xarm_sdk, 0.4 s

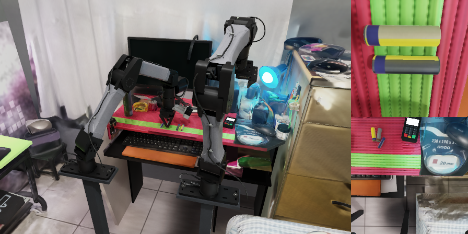R 276 -272 316, 46 1 -89, 1 -100 -1, 92. L 392 20 33, 1 1 -100, -100 -3 -1, 46. Camera -626 -267 669, 84 21 -50, 24 -97 0
right.set_servo_cartesian([275.6, -271.6, 316.2, -179.4, -27.1, 0.2])
right.set_gripper_position(850)
left.set_servo_cartesian([392.0, 20.1, 33.3, -179.6, 0.6, -88.4])
left.set_gripper_position(428)

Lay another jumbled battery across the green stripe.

right.set_servo_cartesian([275.4, -271.4, 316.3, -179.4, -27.2, 0.2])
left.set_servo_cartesian([396.2, 15.0, 46.1, -177.5, -1.1, -90.6])
left.set_gripper_position(330)
